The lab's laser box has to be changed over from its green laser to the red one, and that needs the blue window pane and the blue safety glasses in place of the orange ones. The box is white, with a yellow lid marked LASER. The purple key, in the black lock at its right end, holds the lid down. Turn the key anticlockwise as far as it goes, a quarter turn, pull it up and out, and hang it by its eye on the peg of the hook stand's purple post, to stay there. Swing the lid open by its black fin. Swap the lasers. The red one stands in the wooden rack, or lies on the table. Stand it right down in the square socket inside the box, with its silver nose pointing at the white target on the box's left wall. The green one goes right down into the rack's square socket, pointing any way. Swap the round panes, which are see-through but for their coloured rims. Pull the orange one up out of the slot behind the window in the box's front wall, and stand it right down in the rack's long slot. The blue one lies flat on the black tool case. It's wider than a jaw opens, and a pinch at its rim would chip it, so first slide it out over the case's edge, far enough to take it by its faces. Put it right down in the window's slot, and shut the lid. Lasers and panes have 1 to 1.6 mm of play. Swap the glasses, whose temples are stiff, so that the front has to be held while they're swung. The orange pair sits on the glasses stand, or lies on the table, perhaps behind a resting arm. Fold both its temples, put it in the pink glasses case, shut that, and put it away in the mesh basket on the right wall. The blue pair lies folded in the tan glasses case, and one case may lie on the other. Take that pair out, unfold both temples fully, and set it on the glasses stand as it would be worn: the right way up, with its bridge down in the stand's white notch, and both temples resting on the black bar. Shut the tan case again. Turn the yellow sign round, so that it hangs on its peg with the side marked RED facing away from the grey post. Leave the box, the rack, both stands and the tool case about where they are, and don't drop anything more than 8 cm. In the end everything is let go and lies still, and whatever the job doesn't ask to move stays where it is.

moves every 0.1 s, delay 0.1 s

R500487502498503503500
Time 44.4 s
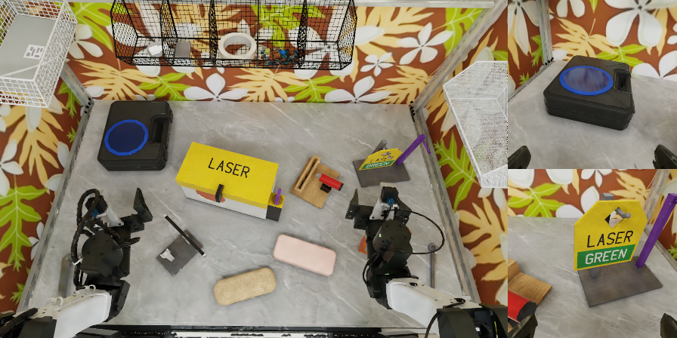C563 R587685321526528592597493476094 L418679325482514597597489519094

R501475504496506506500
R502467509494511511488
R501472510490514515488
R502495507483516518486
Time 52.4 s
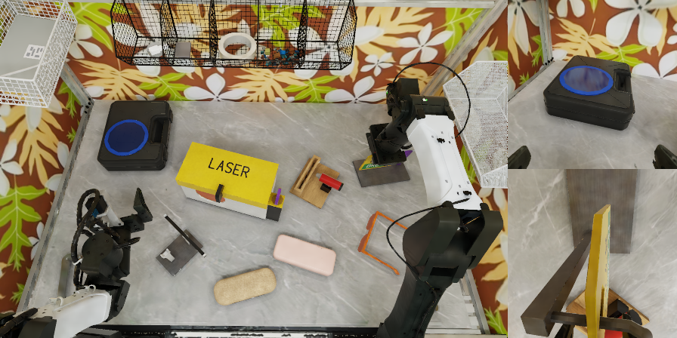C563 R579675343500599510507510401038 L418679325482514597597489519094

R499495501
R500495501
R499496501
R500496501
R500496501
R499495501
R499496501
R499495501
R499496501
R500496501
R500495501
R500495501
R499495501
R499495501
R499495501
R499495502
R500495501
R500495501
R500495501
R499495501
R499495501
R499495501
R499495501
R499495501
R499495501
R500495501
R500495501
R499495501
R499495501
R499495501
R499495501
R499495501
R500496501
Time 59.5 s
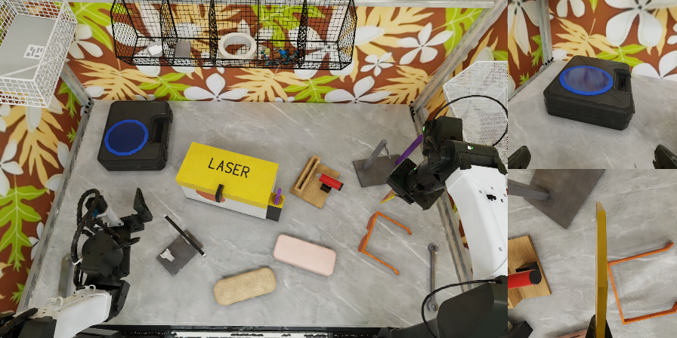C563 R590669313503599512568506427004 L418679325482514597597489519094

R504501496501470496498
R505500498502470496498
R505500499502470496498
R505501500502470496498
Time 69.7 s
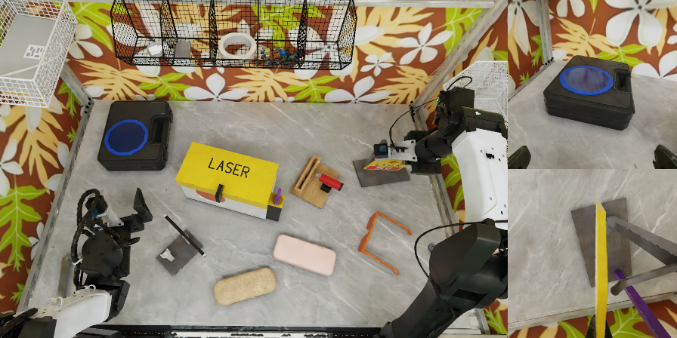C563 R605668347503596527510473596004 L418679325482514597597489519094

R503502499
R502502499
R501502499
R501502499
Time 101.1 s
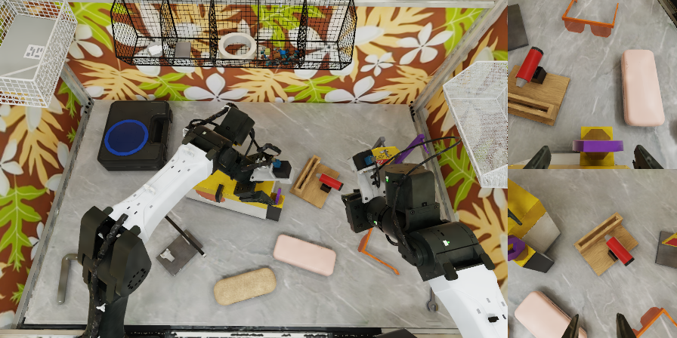C563 R561655309484579560596499526030 L518674322572566478473499404063

L509498489497501497500
L508498488497501497500
L506494490497501497500
L503493491497501497500
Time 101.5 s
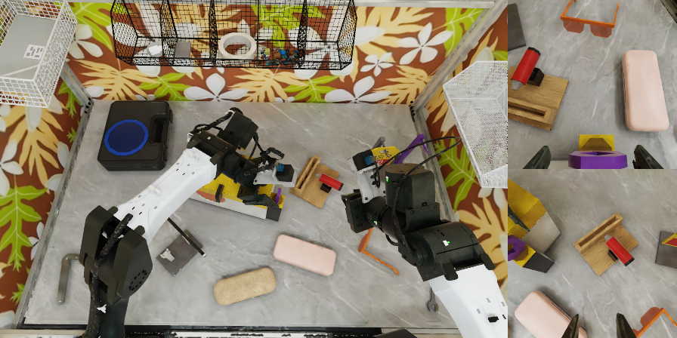C563 R561655309484579560596499526030 L520676321573565478472499404063

L502491491497501498500
L501492490496501498500
L501492490496501498500
L501492490496501498500
L501492490496501498500
L501492490496501498500
L501492490496501498500
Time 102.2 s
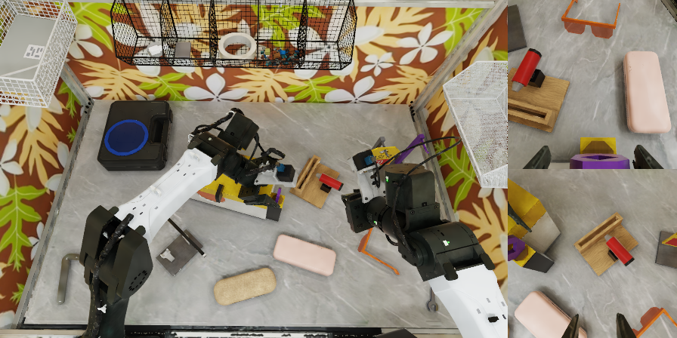C563 R561655309484579560596499526030 L520676322573565479473499404063

L500492490497501498500
L500493492
L500493494
L500495497
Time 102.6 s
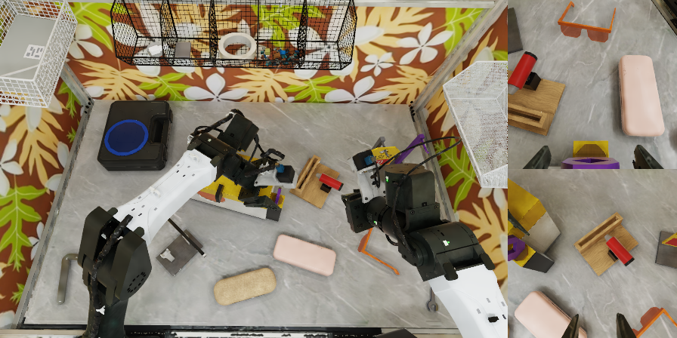C563 R561655309484579560596499526030 L520675320574563477472497404063

L500497497
L500497497
L500497498
L500497498
L499497498
L500496498
L500497498
L500497498
L499497498
L500497498
L499497499500500501491
L499497500500500501491
L499497501500500502488
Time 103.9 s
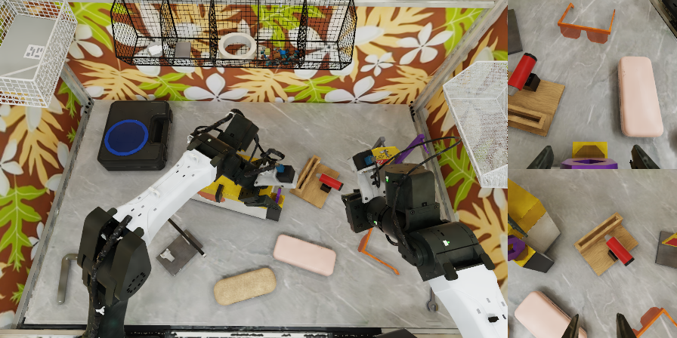C563 R561655309484579560596499526030 L520675320574563477472497404057

L499497502501500502492
L500497503
L500499503
L500500503
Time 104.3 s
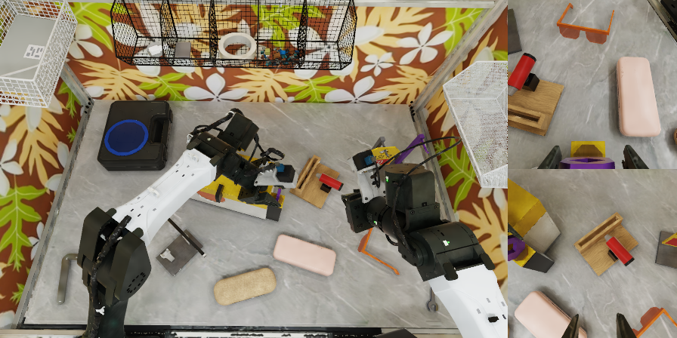C563 R561655309484579560596499526030 L520675319574563476472496404047

L500500503
L500500504
L500501503
L499503503
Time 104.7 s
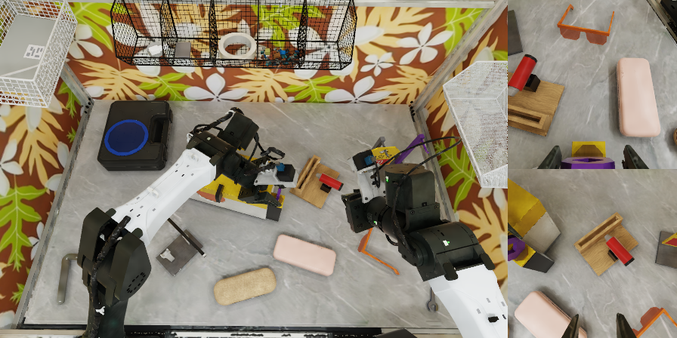C563 R561655309484579560596499526030 L520674320574563477472497404047

L499503503
L499504503
L500503503
L500503503
L500504503
L499504503
L499504503
L500504503
L500504503
L500504503
L499504503
L499504503
L500504502
L500503502
L500503502
L500503502
L499504502
L499504502
L500504502
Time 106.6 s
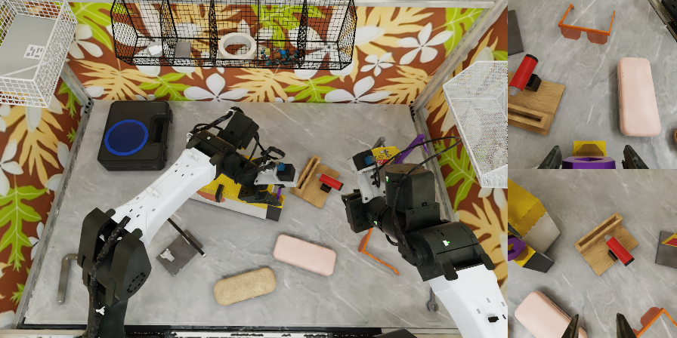C563 R561655309484579560596499526030 L520673320573564477472497404047

L500504502
L500504502
L500505501
L500505501
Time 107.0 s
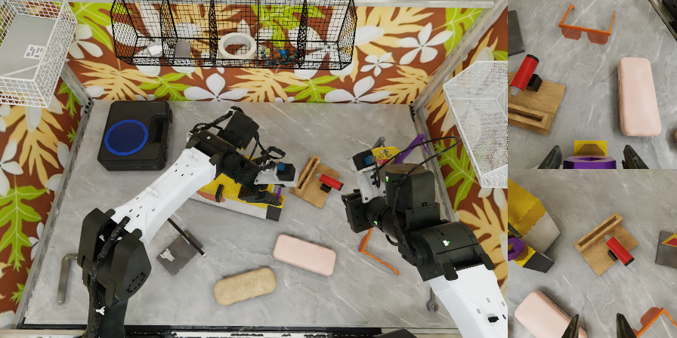C563 R561655309484579560596499526030 L520673320573564477473497404047

L500505501
L500505501
L499505501
L499505501
L500505501
L500506501
L500507501
L500506501
L500506501
L500506501
L500506501
L500506501
L500506501
L500506501
L500506501
L500504501
hold
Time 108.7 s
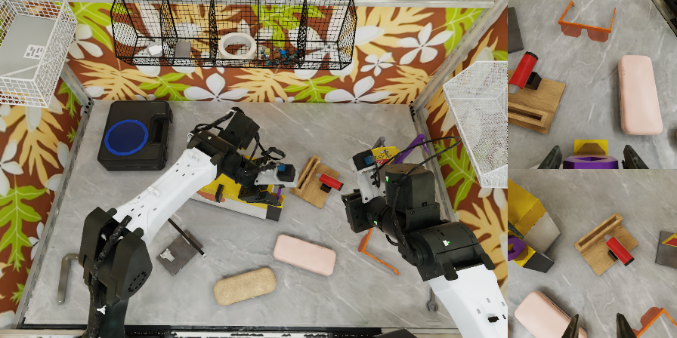C563 R561655309484579560596499526030 L520675320573565477472497404047

hold
hold
L500500500500500500460
L500500500500500500460
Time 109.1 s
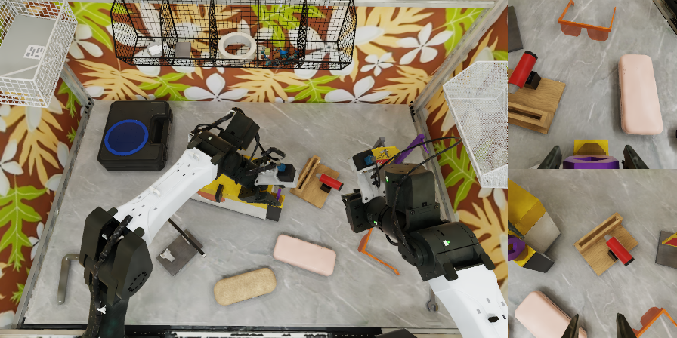C563 R561655309484579560596499526030 L520675320573565477472497404037

L500500500500500500465
L500500500500500500464
L500500500500500500464
hold
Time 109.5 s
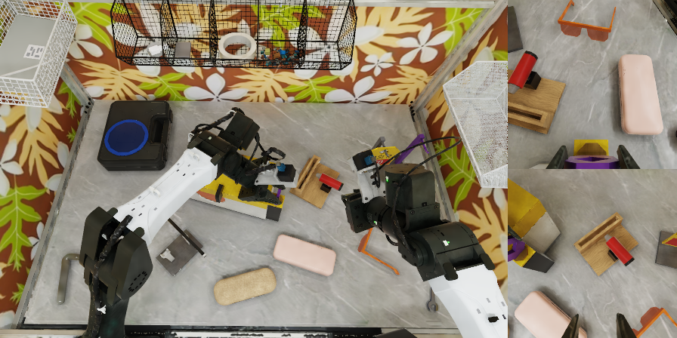C563 R561655309484579560596499526030 L520675320573565477472497404038

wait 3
L500500501500496500490
L500500501500492500490
L500500501499486500490
L500500502500481500490
L501500503500477501490
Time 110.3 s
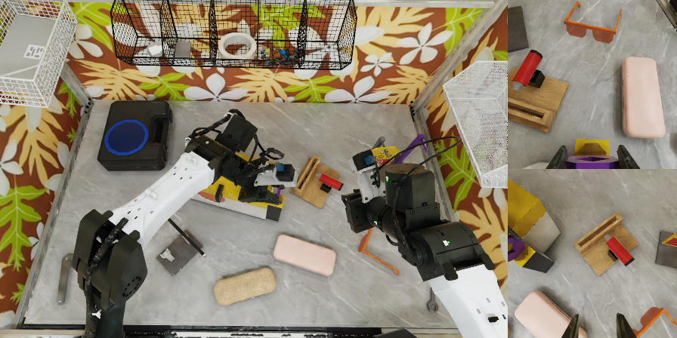C563 R561655309484579560596499526030 L520675320576563484481498402038

L501500504499475502490
L501500505498474502490
L500500505498474501490
L499500505498473501490
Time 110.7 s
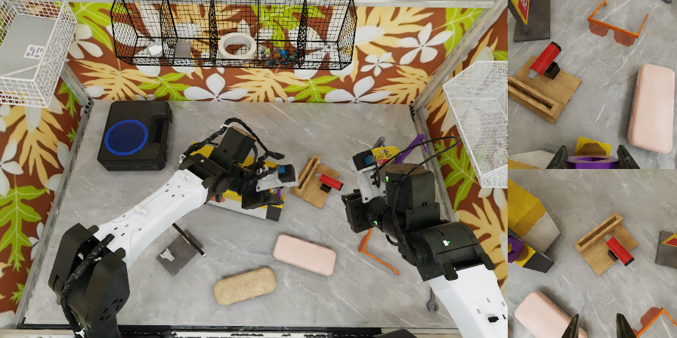C563 R561655309484579560596499526030 L520675321576565501502498400038

L498500505499473500490
L498500506499473500490
L498500506499473500490
L497500506499473500490
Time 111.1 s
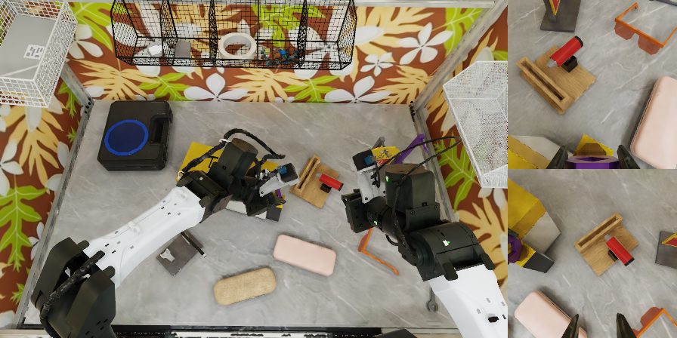C563 R561655309484579560596499526030 L520675321574565516522498402038

L497500506499473499490
L496500506500473499490
L496500506500473499490
L495500506500472499490
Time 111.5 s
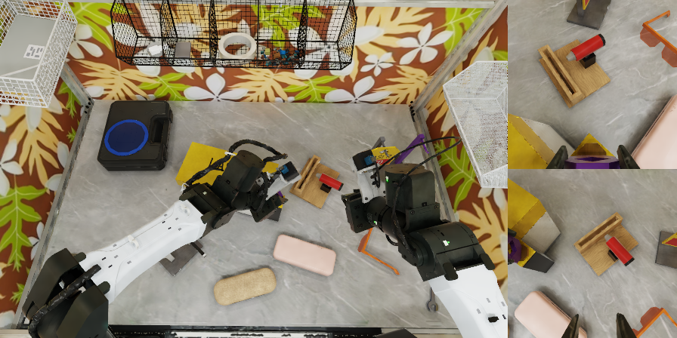C563 R561655309484579560596499526030 L520675322568566532544499410038

L494500506500472499490
L494500506500472498490
L493500506500473498490
L493500506501473498490
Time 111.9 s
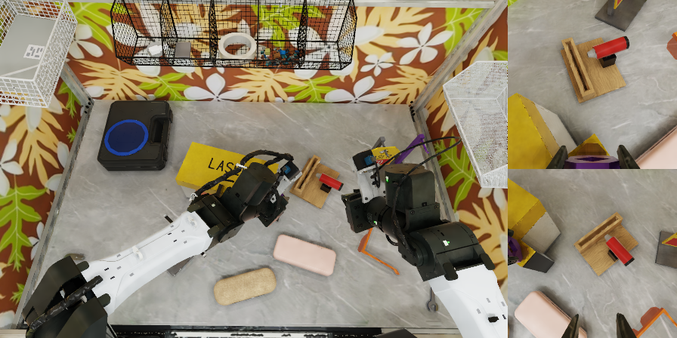C563 R561655309484579560596499526030 L519675322557567547564500423038

L492500506501473498490
L492500506501472498490
L492500506500472498490
L492500506500472498490
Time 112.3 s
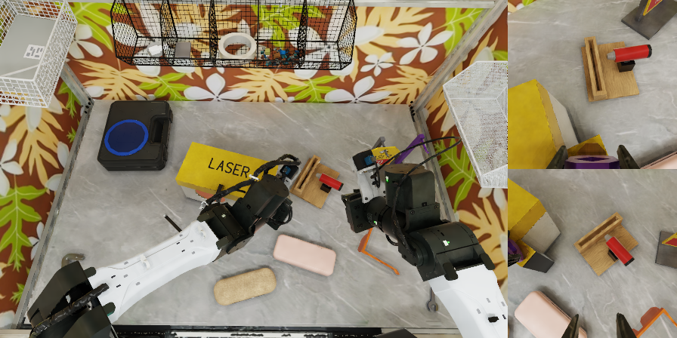C563 R561655309484579560596499526030 L519675322546566559579500439038

L492500505500472498490
L491500505500472498490
L491500505501472498490
L491500505501476499490
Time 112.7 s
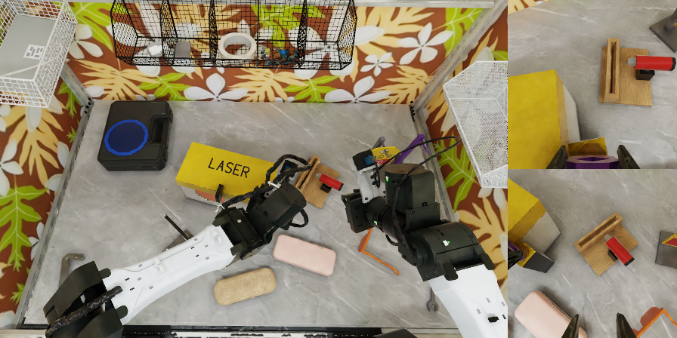C563 R561655309484579560596499526030 L518675322530566568591501459038

L491500504501479499490
L491500504501485498490
L492500504501490499490
L493500504501493499490
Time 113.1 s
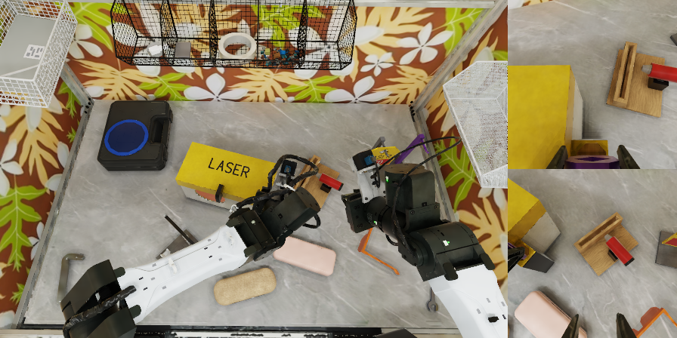C563 R561655309484579560596499526030 L518675322520566572597500474038

L493500503501494500490
L494500503501495500490
L494500503501496501490
L494500503501496501490
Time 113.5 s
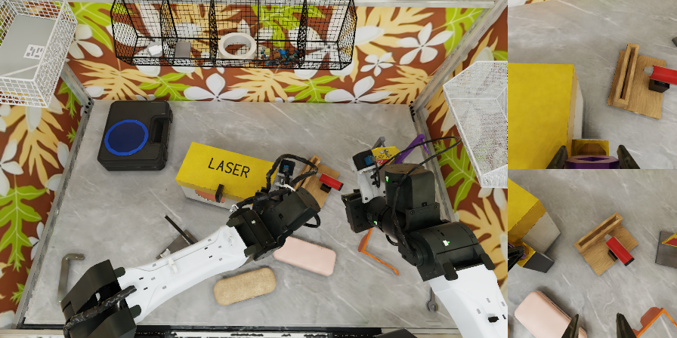C563 R561655309484579560596499526030 L518675322519566572597499475038

L494500503501496501490
L494500503501496501490
L494500503501496501490
L494500503501496501490
L494500503502497501490
L495500503502497502490
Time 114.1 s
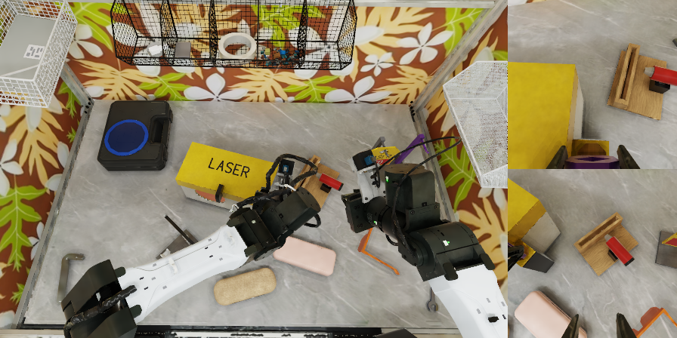C563 R561655309484579560596499526030 L518675322519566573597498476038

L495500503502498502490
L495500503501498502490
L495500503
L496500502
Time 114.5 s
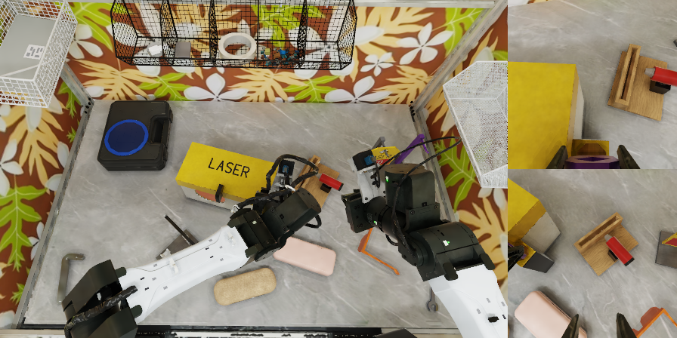C563 R561655309484579560596499526030 L518675322518566573597498477038

L496500502
L496500502
L496500502
L496500502
L496500502
L496500501
L497500501
L497500501
L496500501
L496500501
L497500501
L499500500500500500490
L500500500
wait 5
R500500500501498500500 L500493500
R501500501503496500500 L500487500500502500490
R501500500504493501500 L500480500
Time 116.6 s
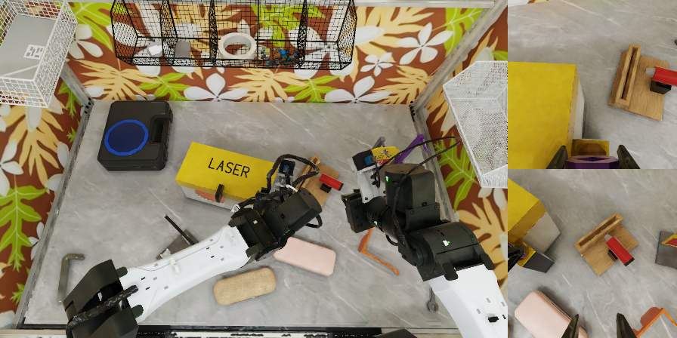C563 R561655309484578560596499527030 L518675322518566573597499477038

R501500501506491501500 L500475500500503499490
R500498501508488502500 L500468500501503499490
R498498502510486502500 L500464500501503499490
R498497502511484502500 L500458499501505498490
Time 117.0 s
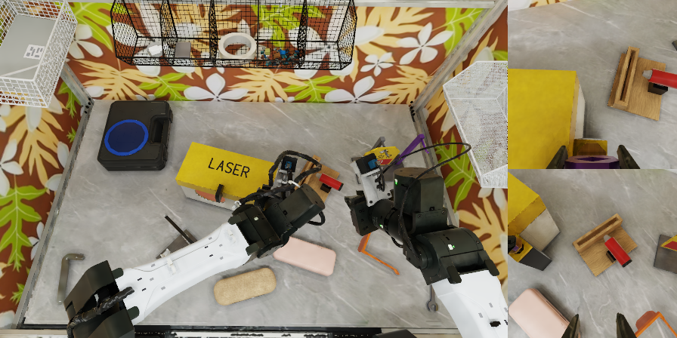C563 R564656309480576562594498533030 L518670322517567572597501476038

R496497503511483502500 L501454499502506497490
R496496503512482502500 L504461498504513496490
R495496503512482502500 L507466498507520495490
R495495502512482502500 L510471497508525493490
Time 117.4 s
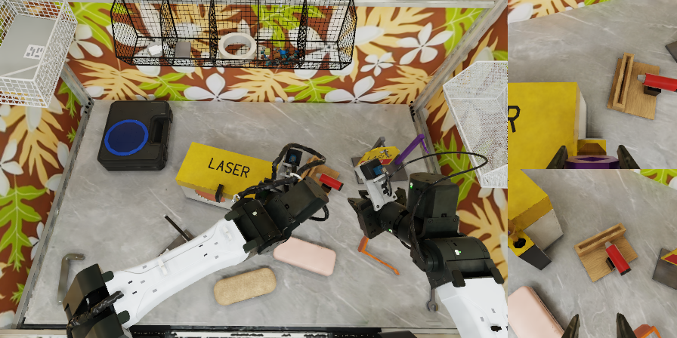C563 R565657311473571565590496543030 L518664322519567572596503471038

R494494501512481503500 L515473498510528491490
R494495501512481503500 L521472498511530489490
R494496500512481503500 L524470498512531488490
R494496500512481502500 L525466497513532488490
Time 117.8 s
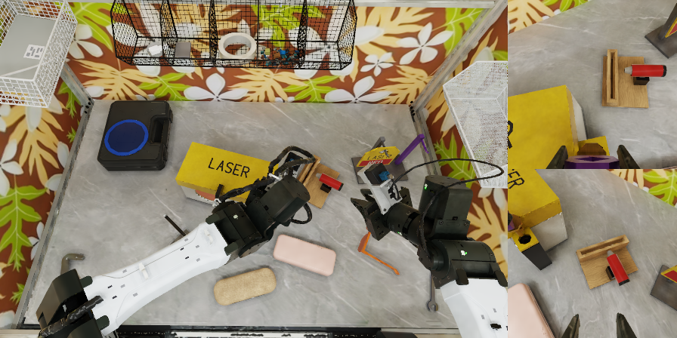C563 R567657312463565566584493554030 L518665322534565568587505451038

R494497500512481502500 L525463497514532487490
R494498500512481503500 L525462496514533487490
R495500499511482503500 L524462494515533487490
R495501499510482503500 L524462493515533487490
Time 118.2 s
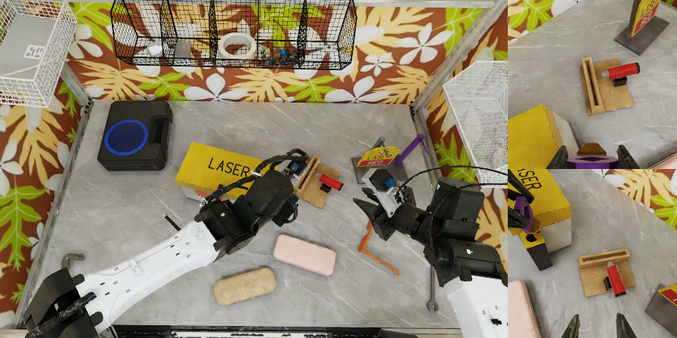C563 R568657314453558567576487564030 L522665323552561560572505431038

R495500498510481503500 L523461491515533486490
R495500498510481503500 L523460490515534486490
R495500497510481503500 L522461490515534486490
R495498496511482503500 L522464488515534487490
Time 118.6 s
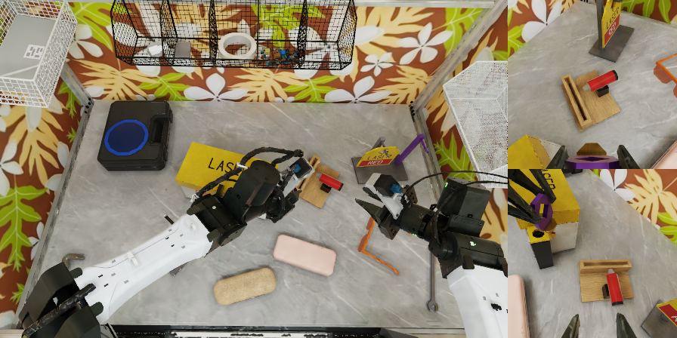C563 R569658316444552564566482573030 L527663323569555548553507415038

R495497496510482504500 L522468487515534488490
R495496496510483504500 L522472487514535489490
R495495496509484504500 L522473488514535489490
R496493496509484504500 L521470489515535488490
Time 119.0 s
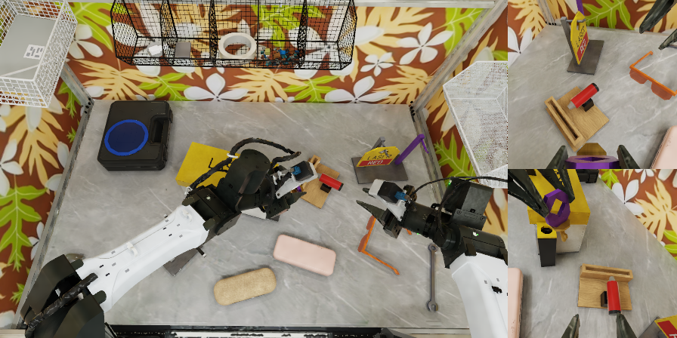C563 R569659317434546560555474580030 L531662322583548529526512404038

R496493496509485504500 L519468487515535488490
R497494496508485505500 L518469486515535488490
R496495494507485505500 L516472485514535489490
R493496496507486505500 L514475483513535490490
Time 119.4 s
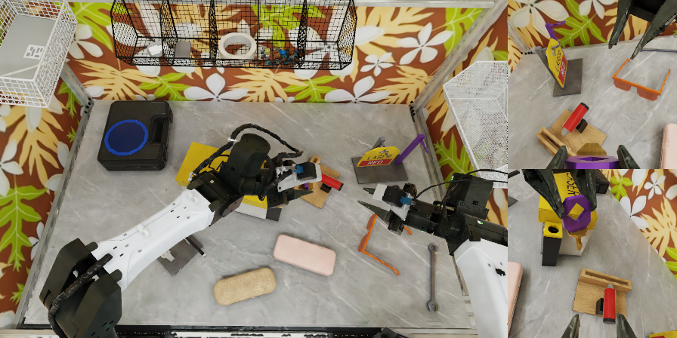C563 R569659318428542555546468583030 L536659322590542512504519402038

R488497497506487505500 L512478482512535491490
R484499498505489506500 L509480482510530492490
R483499501504491506500 L505482482508526492490
R480499504503493505500 L501484483505519493490
